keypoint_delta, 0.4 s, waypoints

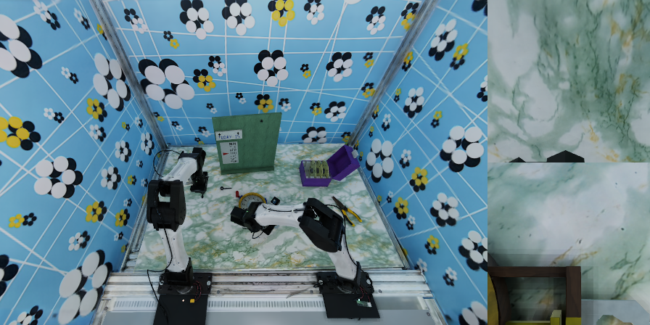R 99 868 378, 38 81 45, 76 0 -65, 15. L -215 827 513, 0 100 5, 3 -5 100, 20. Camera 893, -1 77 64, 100 2 0

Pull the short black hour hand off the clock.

R501499501510502488486502508 L494537502501501470503498509
